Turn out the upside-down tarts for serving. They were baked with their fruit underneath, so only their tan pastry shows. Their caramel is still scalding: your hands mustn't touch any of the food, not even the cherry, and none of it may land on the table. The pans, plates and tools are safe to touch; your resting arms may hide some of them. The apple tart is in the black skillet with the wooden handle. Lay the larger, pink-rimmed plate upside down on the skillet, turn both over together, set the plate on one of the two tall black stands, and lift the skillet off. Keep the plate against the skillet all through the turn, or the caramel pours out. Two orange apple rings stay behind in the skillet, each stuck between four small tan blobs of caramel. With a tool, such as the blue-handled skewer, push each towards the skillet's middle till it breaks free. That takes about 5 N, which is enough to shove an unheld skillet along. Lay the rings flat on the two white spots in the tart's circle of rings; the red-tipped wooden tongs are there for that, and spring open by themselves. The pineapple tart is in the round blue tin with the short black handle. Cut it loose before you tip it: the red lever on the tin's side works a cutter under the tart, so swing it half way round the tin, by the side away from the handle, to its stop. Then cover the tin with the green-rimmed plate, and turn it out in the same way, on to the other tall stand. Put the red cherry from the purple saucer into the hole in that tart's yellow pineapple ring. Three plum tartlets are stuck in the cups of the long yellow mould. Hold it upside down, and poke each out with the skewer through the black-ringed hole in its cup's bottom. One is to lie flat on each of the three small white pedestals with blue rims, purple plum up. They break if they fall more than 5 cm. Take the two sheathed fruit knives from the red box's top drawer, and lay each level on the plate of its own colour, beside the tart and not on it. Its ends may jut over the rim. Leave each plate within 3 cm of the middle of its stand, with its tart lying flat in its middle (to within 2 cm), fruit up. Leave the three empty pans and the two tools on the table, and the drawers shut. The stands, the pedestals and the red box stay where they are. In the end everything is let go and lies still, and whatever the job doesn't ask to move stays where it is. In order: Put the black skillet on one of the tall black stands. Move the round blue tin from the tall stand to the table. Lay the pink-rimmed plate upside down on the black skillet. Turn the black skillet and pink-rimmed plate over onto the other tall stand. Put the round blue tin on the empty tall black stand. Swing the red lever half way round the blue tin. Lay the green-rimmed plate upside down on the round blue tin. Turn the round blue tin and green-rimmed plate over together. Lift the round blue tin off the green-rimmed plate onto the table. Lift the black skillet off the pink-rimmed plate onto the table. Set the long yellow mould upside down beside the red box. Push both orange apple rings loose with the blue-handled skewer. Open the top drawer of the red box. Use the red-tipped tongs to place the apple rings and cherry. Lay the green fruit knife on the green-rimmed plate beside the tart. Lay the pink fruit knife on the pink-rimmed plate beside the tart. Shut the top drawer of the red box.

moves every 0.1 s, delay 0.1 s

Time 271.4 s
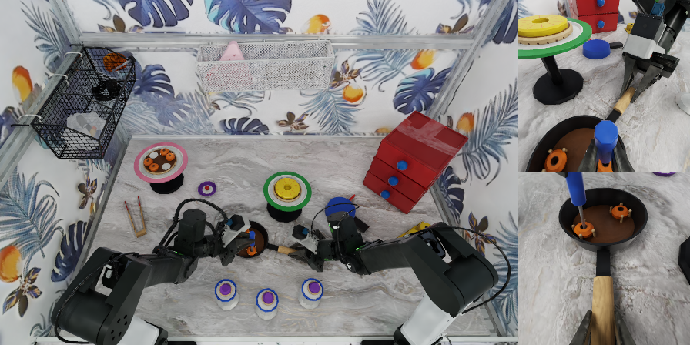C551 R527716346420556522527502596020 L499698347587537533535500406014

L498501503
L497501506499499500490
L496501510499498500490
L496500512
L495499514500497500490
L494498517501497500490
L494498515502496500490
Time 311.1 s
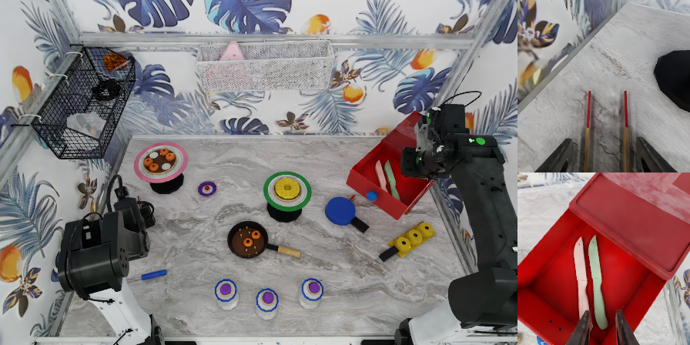C551 R601656374509586550599497488024 L402713381462554575589499546060

R496524513496488503500 L502513498496501499500
R498520511497492502500 L502513498496501499500
R498519509497494502500 L502513497496501499500
R498518509497495502500 L502514497496501499500
R498517509497496502500 L502514496496501499500
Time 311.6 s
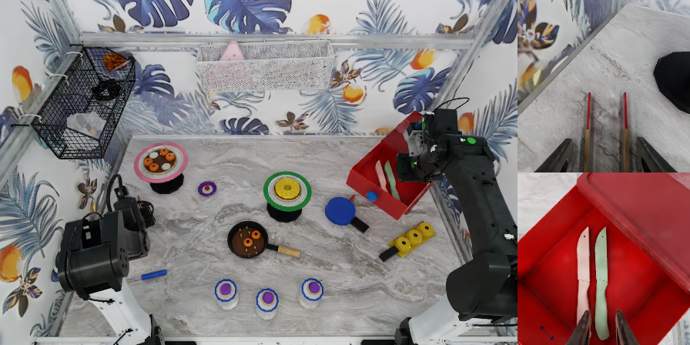C551 R600661375504588547600498495024 L402713381462554575589499545060

R498517508497496502500 L502514496496501499500
R498517508497496502500 L502514496496501499500
R498516508497497502500 L502514496496501500500
R498513508498497502500 L502514496496501500500
R498511508499497502500 L502512497496501500500
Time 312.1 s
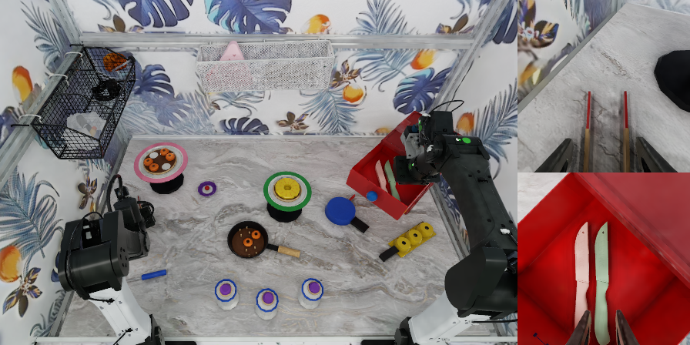C551 R600665376504590543600498495024 L402714381462555575589500545060

R499509507499497502500 L502510497497501500500
R499508507499497502500 L502509497
R499508507499497502500 L502509497
R498508507499497502500 L502509497
R498508507499497502500 L502509497
R498508507499497502500 L502509497
R499508507499497502500 L502508498
R499507507499497502500 L501506498
R499506507500497502500 L501504498
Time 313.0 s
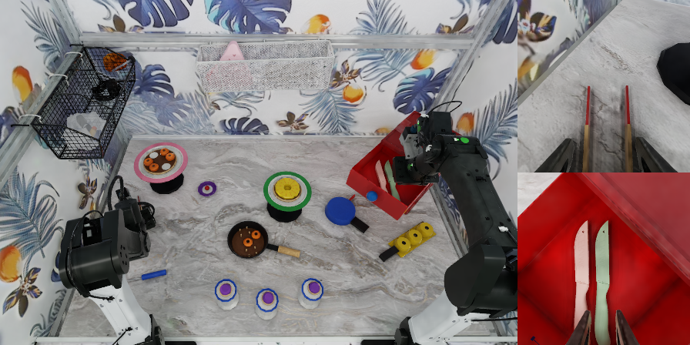C551 R600666376503591542600498496024 L402716380462556574589500545060

R499503506501497502500 L501502499
R499502505501498502500 L501503499
R499502505 L501502499
R499502505 L501502499
R499502505 L501502499
R500502505 L501502499
R500502505 L501502499
R499502505 L501502499
R499502505 L501502499
R500502505 L501502499
R500502505
R499502505
R499502505
R499502505
R499502505 L501501499500500500475
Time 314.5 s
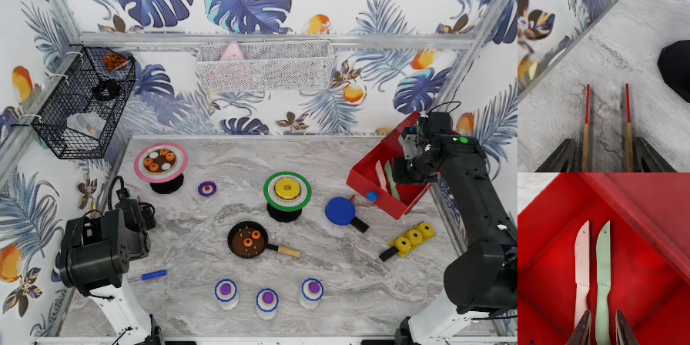C551 R600666376503591542600499496024 L402716380463556574589501545060

R500502505 L501501499500500500475
R500502504 L501501499500500500487
R500501503 L501501499
R499500503 L501501499
R500500502
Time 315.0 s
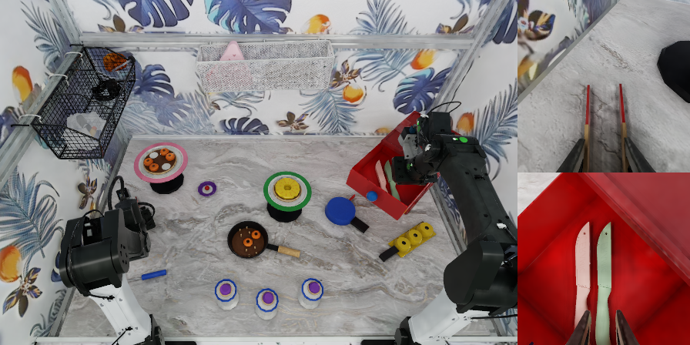C551 R600667377501591542600500497024 L402716380463556574589501545036

R500511501498499500500 L500494499
R500522500495499501500 L500486499
R500528500493499501500 L501477498
R500530500492499501500 L502467498
R500523500494499501500 L514463495497504500500
R500517500495499501500 L525465491494508499500
R500511500497499501500 L525474491493509499500
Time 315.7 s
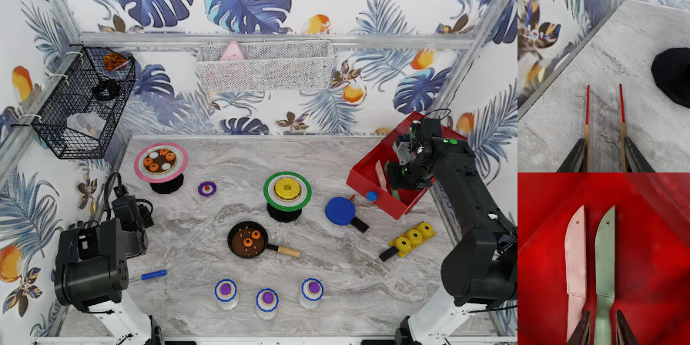C551 R600676377500594534600501497024 L405708378464558573590502543036

R500508500 L533482491491511498500
R500505500 L538489491488513498500
R500504499 L539489492488513498500
R500504499 L541485496489514498500
R500504499 L542484499488514498500
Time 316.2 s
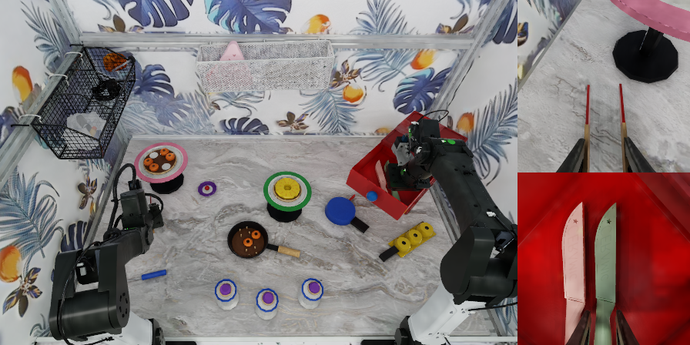C551 R600677377500594534600501497024 L417704375476567570596504529036

R500504499 L538485499489513498500
R500504499 L539484503489513498500
R500504499 L538485504488513499500
R500504499 L536485506489512499500
R500504499 L537489510488513498500
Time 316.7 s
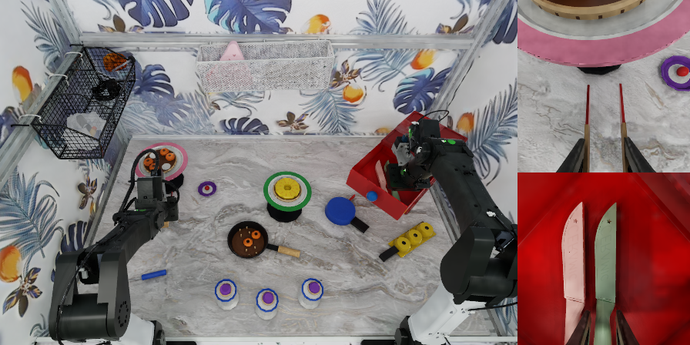C551 R600677377500594533600501498024 L434698379491576564599505509036

R500503499 L536494510485513498500
L535494512485513498500
L535492514487513499500
L531493512488511499500
L527494510489510499500
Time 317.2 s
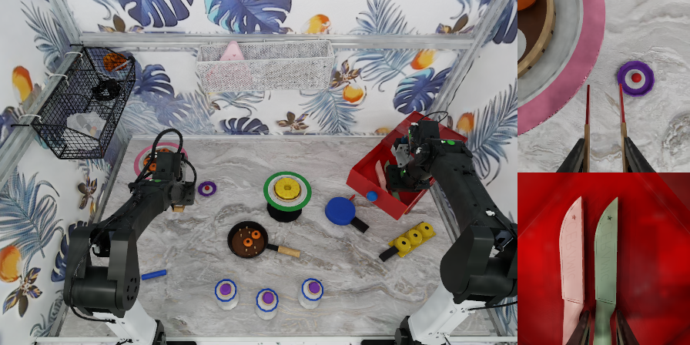C551 R600678377499595533600501498024 L446696386501584555600503494036

L522495508490509499500
L517495504491507499500
L513500501493505499500
L510503499494504499500
L508505499496503500500
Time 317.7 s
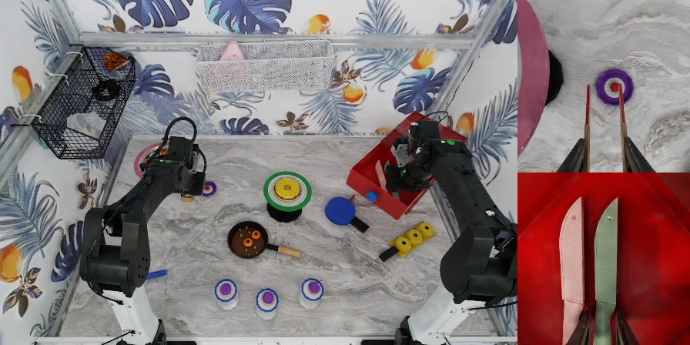C551 R600678377499594533600501498024 L453696391506588547599501485036

L507504501497503500500
L507501503498503499500
L507500505
L507500505
L506498504
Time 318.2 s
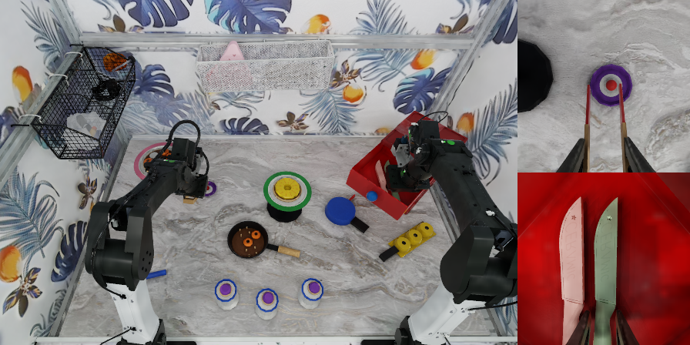C551 R600678377499594533600501498024 L454700392507590543599500483036

L506495504
L506492504
L505491504
L505491504
L505492504
L505492504
L505491504
L505492504
L505492504
L505491504
L505492504
L505492504
L505492504
L504492504
L505492504
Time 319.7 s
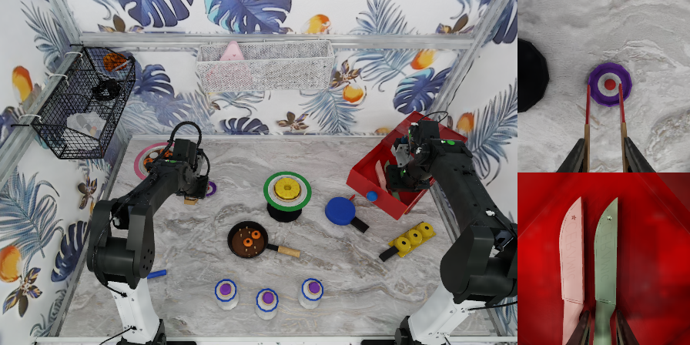C551 R600678377499594533600501498024 L455701392507591542598500482036

L504493503
L503494502
L503495502
L503495502
L503495501
L502495501
L502495501
L502495502
L502495502
L502495501
L503501502499501500500
L504506503498501500500
L504506503
L504507502497501500500
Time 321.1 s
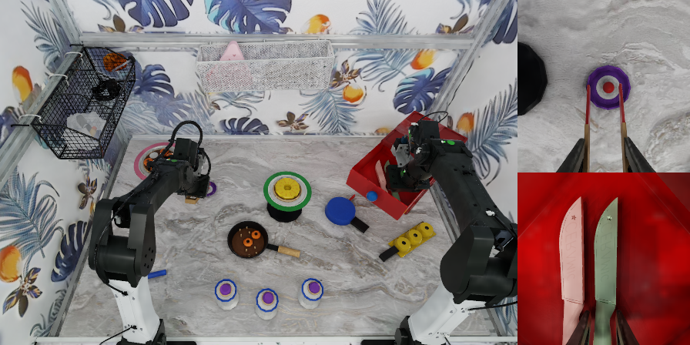C551 R600678377499594533600501498024 L455702392507591541598500482036

L504505502
L504503502498501500500
L503505501
L503505502498501500500
L503502501
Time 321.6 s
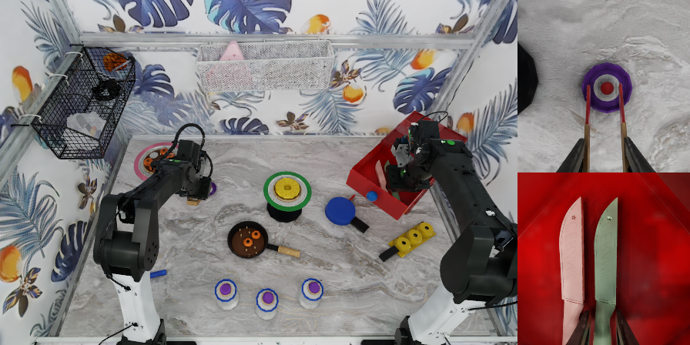C551 R600678377499594533600501498024 L456706393507592538598500481036

L503502502
L503501501499501500500
L502500502
L502499502
L502497501
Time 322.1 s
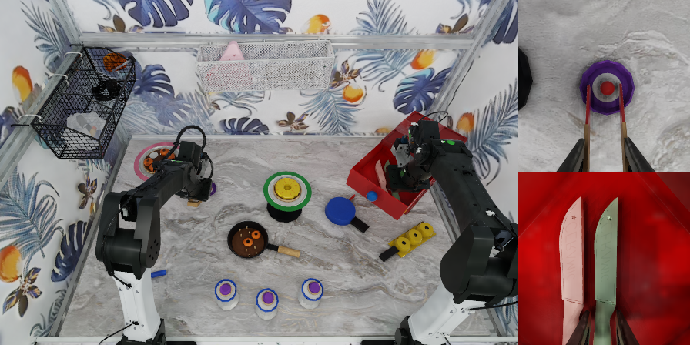C551 R600678377499594533600501498024 L456708393507593536598500481036

L502496501
L502496501
L502496501
L502496501
L502496501
L502497500
L502499498
L501501497
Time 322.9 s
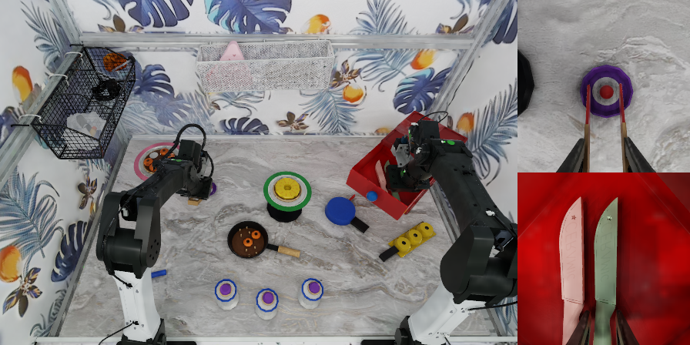C551 R600678377499594533600501498024 L456707394507592537598500481036

L500501498
hold
hold
hold
L499500500500500500486
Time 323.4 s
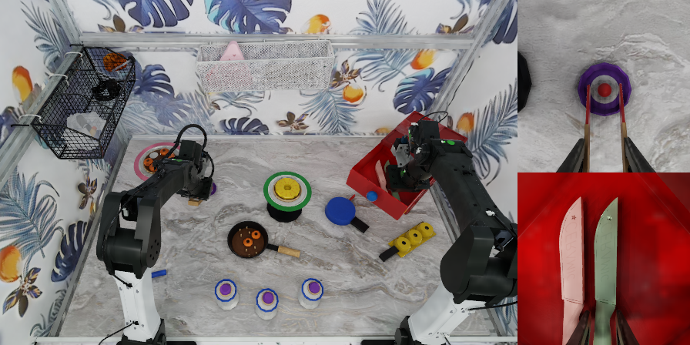C551 R600678377499594533600501498024 L457707393508593537598500480036

L500500500500500500486
L499500500500499500493
hold
hold
hold
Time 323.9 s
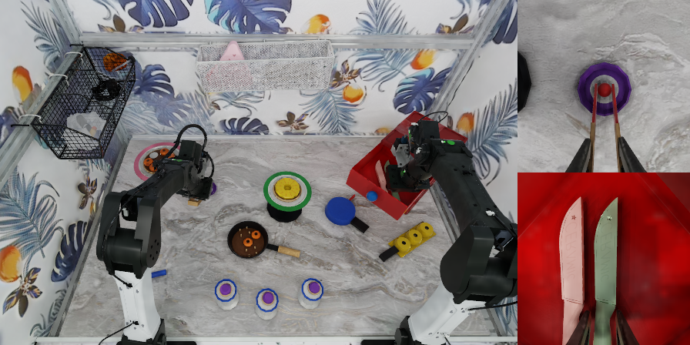C551 R600678377499594533600501498024 L457707393508593537598500480027

L499500500500499500506
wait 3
L500492499502500500500
L500483499504500500500
L501469497506500499500
L503455495509501499500
L517443489510505498500
L531439483508508498500
L545443476505512499500
L550447473503513499500
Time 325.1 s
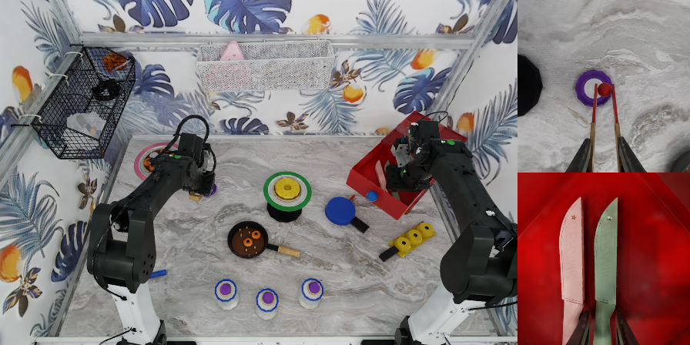C551 R600678377499594533600501498024 L463693391511589543597500475027

L551450470502514499500
L549452468502513499500
L542458470501512499500
L537464473501510499500
L531469475501509499500
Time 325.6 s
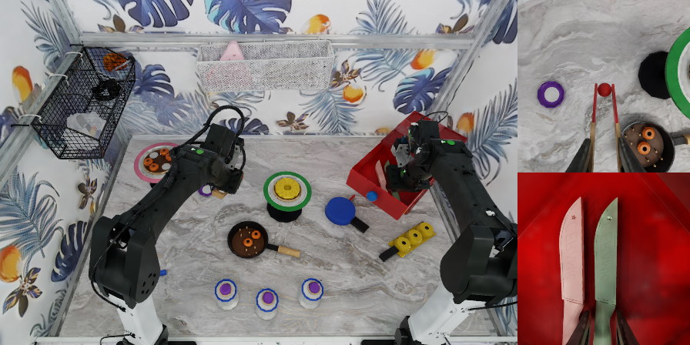C551 R600678377499594533600501498024 L485677381521588542590500456027

L520477482501506499500
L522478482502506499500
L525477481502507499500
L533474479503508498500
L525478484503507498500
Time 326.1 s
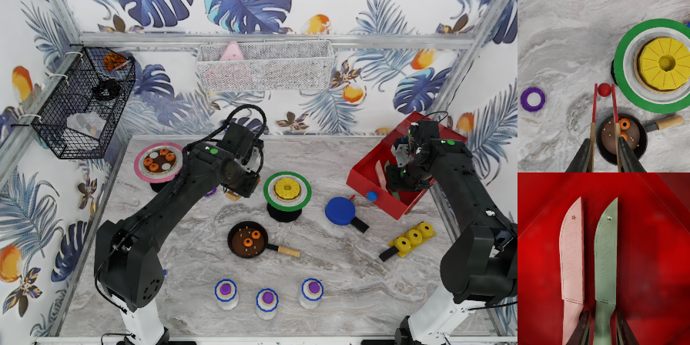C551 R600678377499594533600501498024 L497671374526589539584500446026

L525485488502506499500
L524490491501505500500
L527492493502506500500
L527497493501506500500
L516501495500503501500
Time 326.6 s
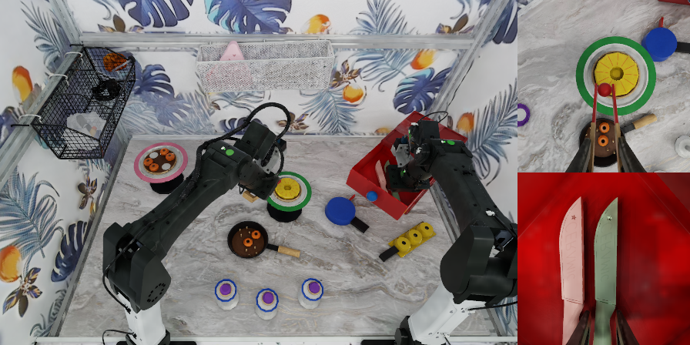C551 R600678377499594533600501498024 L509665369532587538577499437026

L510502503
L507502508
L508502510
L507503509
L506502508
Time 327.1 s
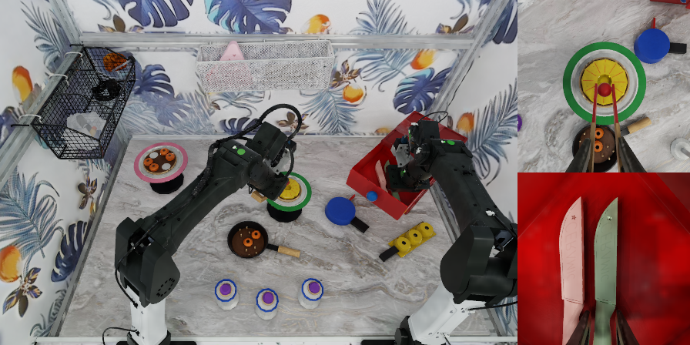C551 R600678377499594533600501498024 L514667370532587536576499435026

L506501508
L506501508
L506502507
L503502505
L502500503
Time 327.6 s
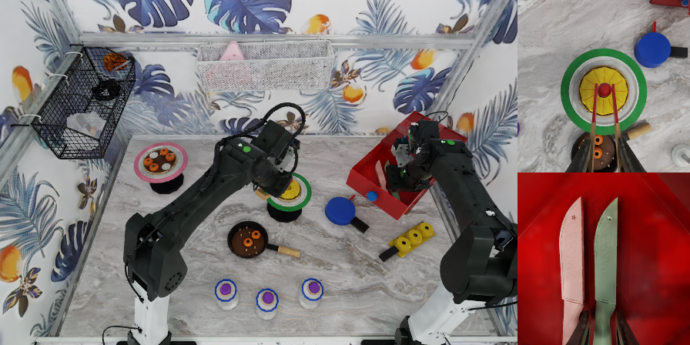C551 R600678377499594533600501498024 L517668372532588536576499435026

L501498503
L501498502
L500499502
hold
hold
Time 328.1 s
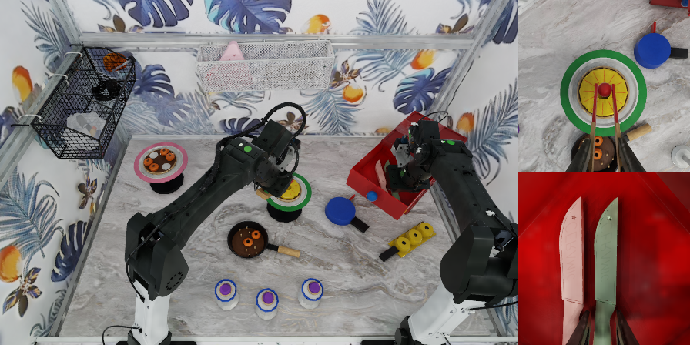C551 R600678377499594533600501498024 L517668372532587536576499435026

L500500502
hold
hold
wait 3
L500505501500500500500
L499509501499501501500
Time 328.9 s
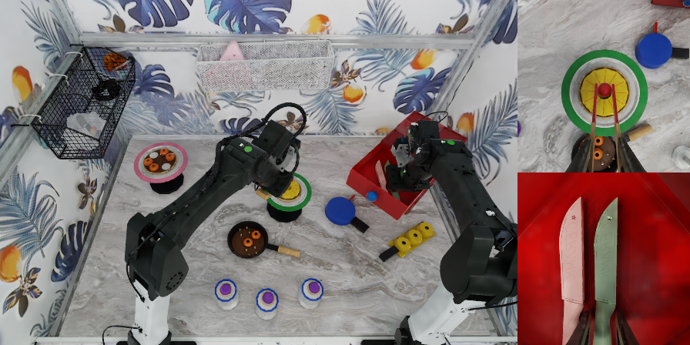C551 R600678377499594533600501498024 L517668373532587537576500435026

L499512500498501501500
L499512500
L499514500497500502500
L499514500497500502500
L499514500497500502500
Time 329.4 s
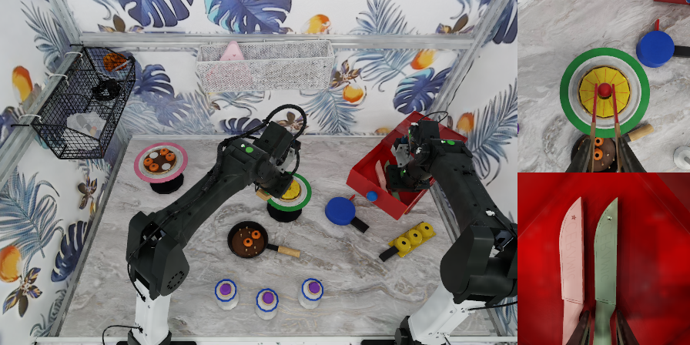C551 R600678377499594533600501498024 L517670373531588536576500435026

L499512500
L499512499
L498510499
L498509499
L499505500
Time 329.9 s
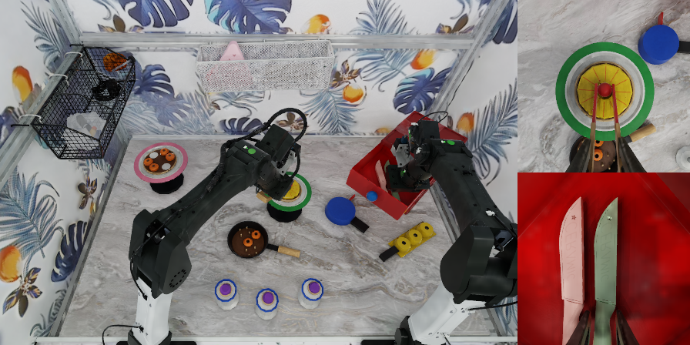C551 R600678377499594533600501498024 L517673373529589534576500435026

L499504500
L499504500
L499504500
L499504500
L499504500
L499504500
L499505500
L499504500
L499503499
L499502500
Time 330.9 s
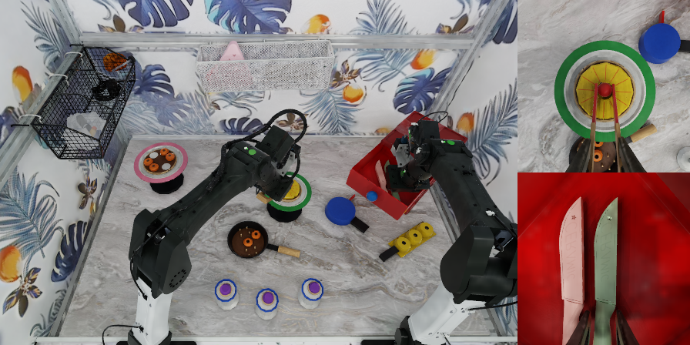C551 R600678377499594533600501498024 L517674373529589534576500435026

L499502500
L499502500
L499502500
hold
hold
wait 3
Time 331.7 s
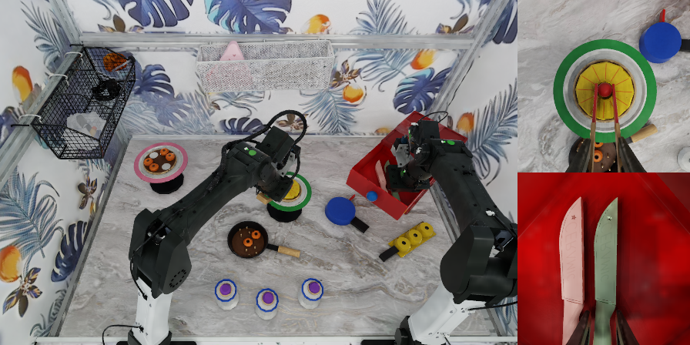C551 R600678377499594533600501498024 L517674373529589534576500435026

hold
R500500500500501500476 L499499499499500500514
R500500500500500500476
R500500500500500500486 L500499499499500501496
R500500500500500500486 L500499499500501501490
R500500500500500500486 L500499499500500501495
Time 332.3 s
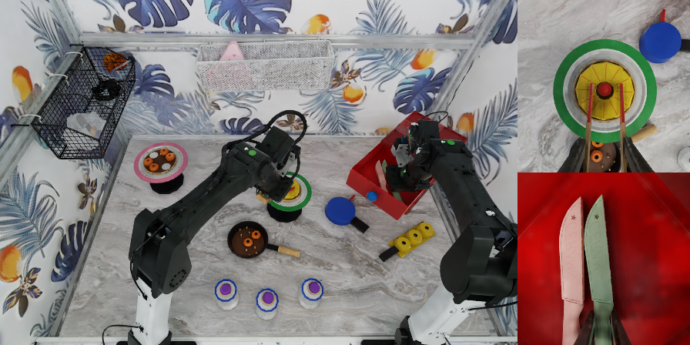C551 R600678377499594533600501498015 L517674373529589534576500435033

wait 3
R500494500501500499490 L499491499501500499500
R500489500503500499490 L498483498502500498500
R498486500504498499490 L491475490503500497500
R496483500505495499490 L485468482504500496500
R495482499505494499490 L477470472504498496500
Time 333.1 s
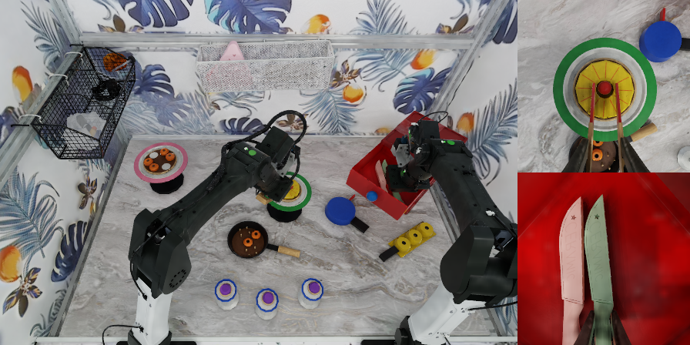C551 R600678377499594533600501498015 L516673371529589534576500435030

R494482499505493499490 L471475465503495497500
R494483499505492499490 L471484466502493498500
R494484499505492499490 L474499471501491498506
R493484499505492499490 L476511475500490498506
R492484499504492500490 L477518476500489499500
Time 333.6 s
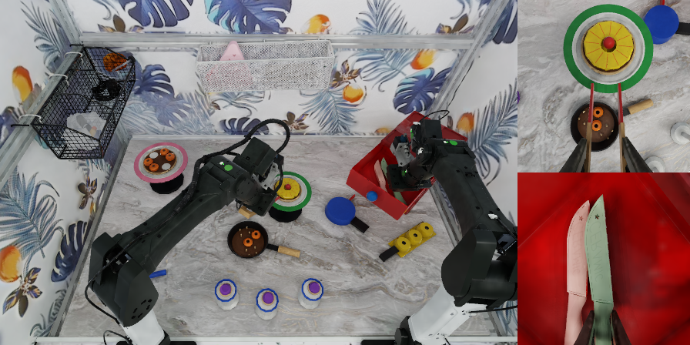C551 R599676376498594535600500504015 L505671359528590535580499440035

R493486499504493500490 L486509485501491498500
R492486500504493500490 L488509488503492497500
R492485500504493499490 L488512488503492496500
R491484499504492499490 L483521483502491498500
R492484499504493500490 L489512488503493498500
